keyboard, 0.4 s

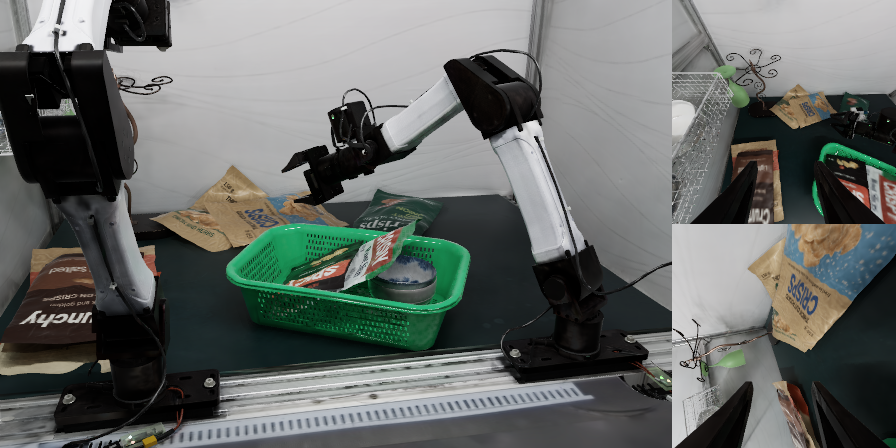R -85 357 1158, -75 45 48, 37 89 -26, 58. L -289 66 914, -10 52 85, 99 0 13, 56. Camera 507, 0 36 93, 100 0 0

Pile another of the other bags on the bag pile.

R> d25 f19 w36 e2
